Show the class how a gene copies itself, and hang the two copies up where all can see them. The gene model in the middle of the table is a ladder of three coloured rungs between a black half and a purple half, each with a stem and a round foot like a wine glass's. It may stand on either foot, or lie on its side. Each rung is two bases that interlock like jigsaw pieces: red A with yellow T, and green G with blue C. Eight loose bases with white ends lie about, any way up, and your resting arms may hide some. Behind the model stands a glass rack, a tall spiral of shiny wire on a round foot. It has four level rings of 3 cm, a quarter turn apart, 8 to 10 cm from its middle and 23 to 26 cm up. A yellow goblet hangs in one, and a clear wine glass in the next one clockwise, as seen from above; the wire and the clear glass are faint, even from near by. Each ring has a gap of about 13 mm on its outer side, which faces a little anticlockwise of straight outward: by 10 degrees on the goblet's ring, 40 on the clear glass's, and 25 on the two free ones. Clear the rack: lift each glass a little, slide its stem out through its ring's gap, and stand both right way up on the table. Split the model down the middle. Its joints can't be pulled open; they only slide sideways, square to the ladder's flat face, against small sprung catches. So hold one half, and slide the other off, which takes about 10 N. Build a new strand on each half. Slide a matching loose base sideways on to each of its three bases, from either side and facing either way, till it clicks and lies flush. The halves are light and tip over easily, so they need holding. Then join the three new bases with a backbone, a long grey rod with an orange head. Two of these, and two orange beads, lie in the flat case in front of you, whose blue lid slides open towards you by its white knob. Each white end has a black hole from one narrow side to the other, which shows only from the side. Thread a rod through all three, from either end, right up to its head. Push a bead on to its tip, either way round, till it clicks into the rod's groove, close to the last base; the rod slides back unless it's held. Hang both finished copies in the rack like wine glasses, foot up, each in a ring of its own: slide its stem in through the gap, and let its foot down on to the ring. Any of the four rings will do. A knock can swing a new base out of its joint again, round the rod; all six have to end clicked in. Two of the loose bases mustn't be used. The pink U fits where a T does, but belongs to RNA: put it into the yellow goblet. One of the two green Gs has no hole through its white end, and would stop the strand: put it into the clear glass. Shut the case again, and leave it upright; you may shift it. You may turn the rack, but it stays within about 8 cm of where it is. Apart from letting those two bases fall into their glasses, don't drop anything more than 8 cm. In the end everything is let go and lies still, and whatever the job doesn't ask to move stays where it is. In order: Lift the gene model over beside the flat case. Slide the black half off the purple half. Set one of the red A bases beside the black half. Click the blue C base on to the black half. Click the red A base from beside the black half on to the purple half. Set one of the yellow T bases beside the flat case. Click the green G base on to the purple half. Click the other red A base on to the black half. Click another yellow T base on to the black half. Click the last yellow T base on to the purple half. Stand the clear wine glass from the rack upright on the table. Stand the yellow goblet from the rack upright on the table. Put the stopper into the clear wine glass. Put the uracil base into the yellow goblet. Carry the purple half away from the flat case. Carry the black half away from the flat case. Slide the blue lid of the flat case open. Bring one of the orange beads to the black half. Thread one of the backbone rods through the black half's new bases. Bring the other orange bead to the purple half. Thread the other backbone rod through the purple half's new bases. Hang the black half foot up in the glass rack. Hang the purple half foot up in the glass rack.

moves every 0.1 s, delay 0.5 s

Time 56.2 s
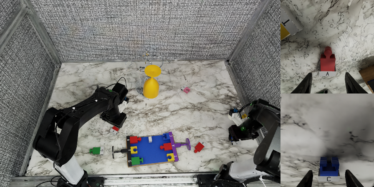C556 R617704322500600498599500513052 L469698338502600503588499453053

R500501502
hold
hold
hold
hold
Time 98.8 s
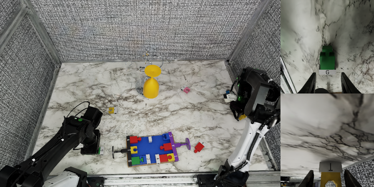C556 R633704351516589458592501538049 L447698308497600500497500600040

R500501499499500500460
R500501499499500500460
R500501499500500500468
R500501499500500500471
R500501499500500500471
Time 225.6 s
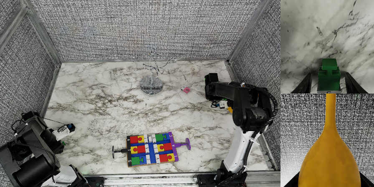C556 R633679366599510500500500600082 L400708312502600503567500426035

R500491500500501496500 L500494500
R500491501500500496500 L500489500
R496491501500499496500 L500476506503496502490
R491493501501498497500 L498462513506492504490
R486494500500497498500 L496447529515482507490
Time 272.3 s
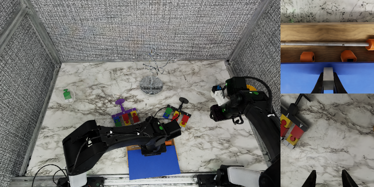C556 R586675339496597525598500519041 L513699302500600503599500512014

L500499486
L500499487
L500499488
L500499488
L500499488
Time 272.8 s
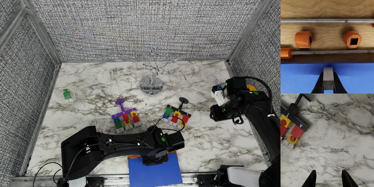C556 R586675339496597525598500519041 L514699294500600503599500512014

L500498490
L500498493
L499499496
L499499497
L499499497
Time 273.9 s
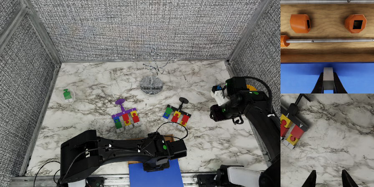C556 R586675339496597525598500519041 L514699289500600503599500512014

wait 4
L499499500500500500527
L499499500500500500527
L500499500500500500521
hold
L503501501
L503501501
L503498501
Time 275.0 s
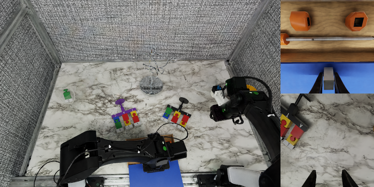C556 R586675339496597525598500519041 L514699288499600503599500513028

L503495501
L503487501
L503479501
L503469501
L501462501500503499500
L502465505500512501500
L502472508500522502500
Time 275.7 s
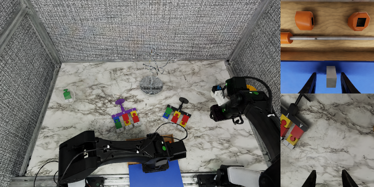C556 R586675339496597525598500519041 L513698288499600503599501513039

L503487513499535505500
L503500519499545508500
L504510522499551510500
L505514523498556509500
L506513523497558508500
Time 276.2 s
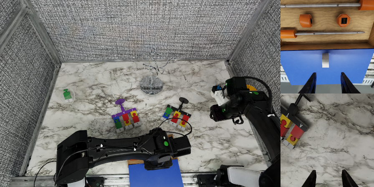C556 R586675339496597525598500519041 L516685289502600504600498505039

L507511523496559507500
L507512524494559507500
L506514523493559507500
L504516523492557507500
L503517522492555507500
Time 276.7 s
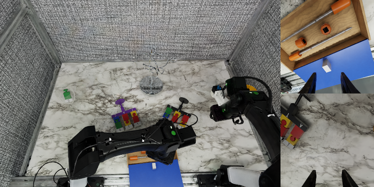C556 R586675339496597525598500519041 L518685296496600503590505457039

L502521517493545505500
L502526512494535504500
L502525507495522503500
L503525504497513501500
L502521503497507501500
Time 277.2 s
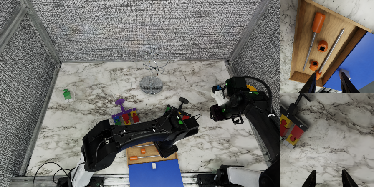C556 R586675339496597525598500519041 L521689304490600501544505410039

L502516502498504500500
L503512503
L502511502
L502510502
L502510501
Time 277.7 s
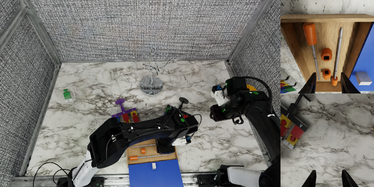C556 R586675339496597525598500519041 L521695308486599499511501401039

L501509501
L501507500
L500503500
hold
hold
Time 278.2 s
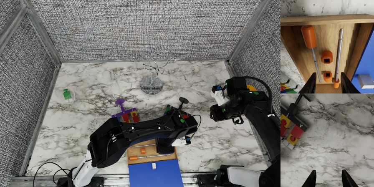C556 R586675339496597525598500519041 L521696308487599500509501400039

hold
L500505499499498506493
L500510499498496512493
L500514499498496513500
L497511498499496512500
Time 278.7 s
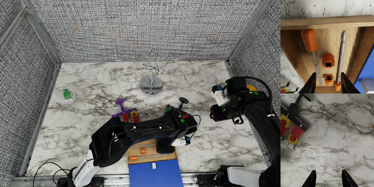C556 R586675339496597525598500519041 L522698309486599499508500400039

L494503498500497508500
L497498499501497505500
L498499499502498503500
L499501500502499502500
L499504500
L499506500
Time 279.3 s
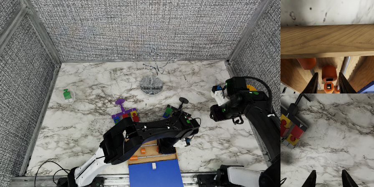C556 R586675339496597525598500519041 L522705309475597495511497401033

L499506500
L499504499
L499502500
hold
hold
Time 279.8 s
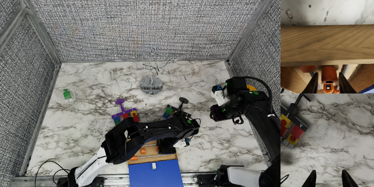C556 R586675339496597525598500519041 L522706309474596494512497401033

hold
hold
L499500498
L499500498
hold
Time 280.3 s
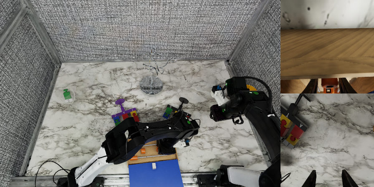C556 R586675339496597525598500519041 L522707309474596494512498401033

hold
hold
hold
L499500500500500500467
L499500500500500500467
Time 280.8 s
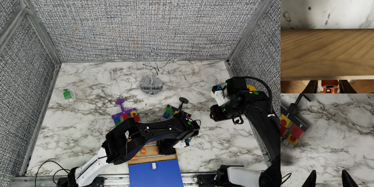C556 R586675339496597525598500519041 L522707309473596496513499401033

L499500500500500500478
L500499500500500500478
L500499500500500500478
L500496500500500496490
L500494500501500493490
L501493500502500481490
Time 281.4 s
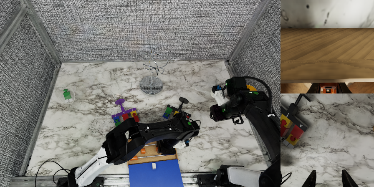C556 R586675339496597525598500519041 L522707309473596496513499401023

L505491502503500469490
L510491503504500459490
L522490508505500450490
L531490511507501445490
L534490511507502444490
L535491511508503444490
L535491510508503444490
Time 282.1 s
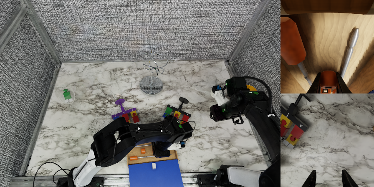C556 R586675339496597525598500519041 L515707306488599498514499401023

L536493510509504447490
L536494510509505451490
L531493510508504462490
L521494506506503473490
L513497503503502485490
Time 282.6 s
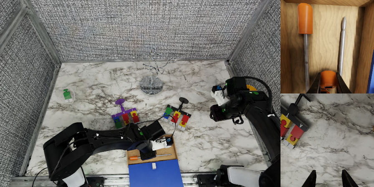C556 R586675339496597525598500519041 L513706306538592504517497401023

L506498502502501492490
L503499501500501496490
hold
hold
hold
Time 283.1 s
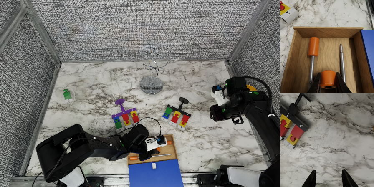C556 R586675339496597525598500519041 L521705308577563509513499401023

L501499500500500499514
L501499500500500499511
L501499500500500499509
L502496501
L502496501
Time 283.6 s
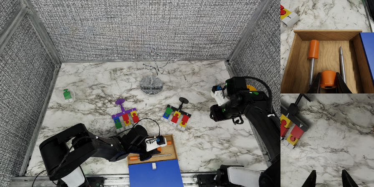C556 R586675339496597525598500519041 L522705309580560509512499401023

L502496501
L500496501501500502500
L497496501500500506500
L494496500500500509500
L492496501500500511500
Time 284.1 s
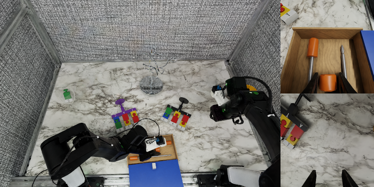C556 R586675339496597525598500519041 L522706308579560509513498401033

L493496501501500509500
L496496503502500506500
L498496503502500503500
L499496503503500502500
L500496503
L500496503
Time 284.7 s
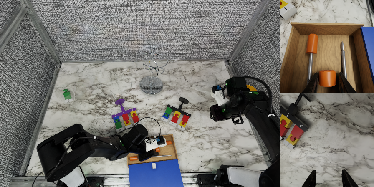C556 R586675339496597525598500519041 L520706308574567507513496401033

L500496503
L501496503
L502495502
L503495502
L504495501
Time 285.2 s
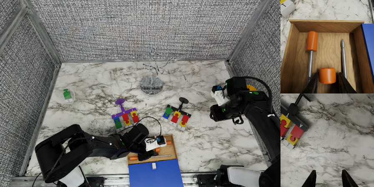C556 R586675339496597525598500519041 L519706308572569507512497401033

L504495501
L504495501
L504495501
L504496501
L504496501
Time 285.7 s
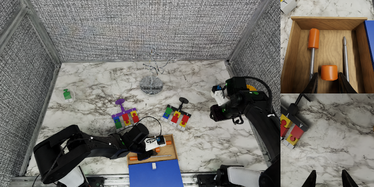C556 R586675339496597525598500519041 L518707308570570508513498401033

L503497500
L503497500
L502498500
L501499500
L501499499
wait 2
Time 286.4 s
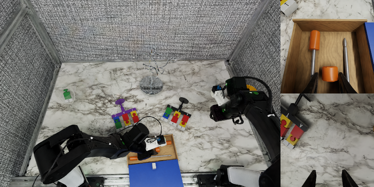C556 R586675339496597525598500519041 L519706309571570509513499401033

L500499498499499500500
L500498497
L500498497
hold
L498503500
L497504501498498501500
L497504500
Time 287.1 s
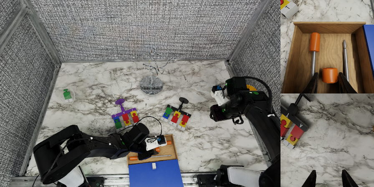C556 R586675339496597525598500519042 L519705309572569509513500401033

L497504500
L497504500
L497504500
L497504500
L497504500
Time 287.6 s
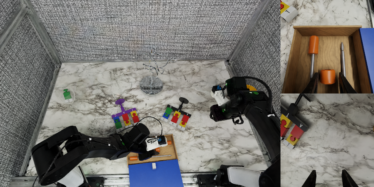C556 R586675339496597525598500519042 L520704308573568509512500401033

L498504499
L498503499
L498503499
L498503500
L498503499
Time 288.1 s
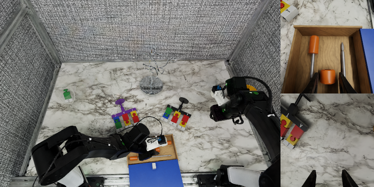C556 R586675339496597525598500519042 L520704308573568509513499401033

L499503499
L499502499
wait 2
R500500500500500500487 L500501501500500501467
R500500500500500500487 L500501501500500501467
R500500500500500500492 L500501501501500500478
L500501500501500500478
L500501500500500500478
hold
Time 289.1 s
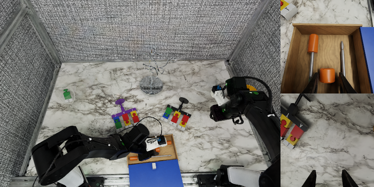C556 R586675339496597525598500519037 L520705308572568509513498401023

L499497501
L500492500
L500482500
L500472499
L502464504501502501490
L506460509502504500490
L509470525503513505490
L508482537502521509490
L506495550501530511490
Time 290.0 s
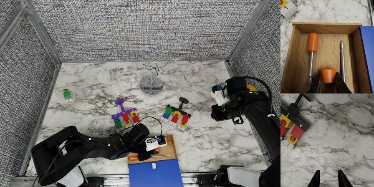C556 R586675339496597525598500519029 L519704307571570508514498401023

R499500500500499500500 L500505550498536511490
R488503501499491500500 L494509546496539506490
R477506501499483499500 L491507543494539500490
R459511500498470499500 L490506537492536494490
R447516498498460498500 L491504533491532490490
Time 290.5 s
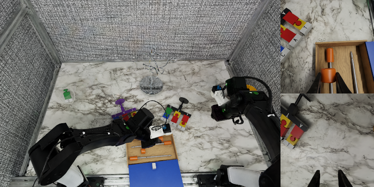C556 R586675339496597525598500519029 L524692324568573504503503400023

R439520494498454498500 L491501517491525490490
R437520491498451499500 L493497505491520490490
R437519486499450500500 L495492490492514492490
R438519482499450500500 L499488485493509494490
R439520474499450500500 L500488484493505495490
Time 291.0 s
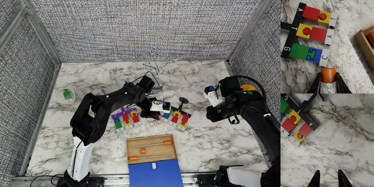C556 R576677338492597522591498541029 L523699353562576480467502406023

R441520470499450501500 L502489488494503496490
R446521466499452501500 L503489490495502496490
R450522465499454501500 L503490491495502496490
R462525471499464501500 L503491493496501497490
R472527479498474502500 L502493496497500498490
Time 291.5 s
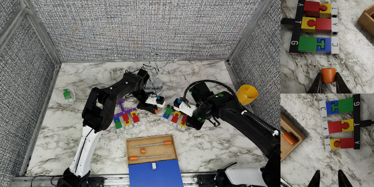C556 R551684331483598512548498588029 L520701357562572468453501412023

R484524489498485502500 L501496498
R489519495499492502500 L501498499
R492512497499495502500
R494508497499496502500
R495506496498497501500
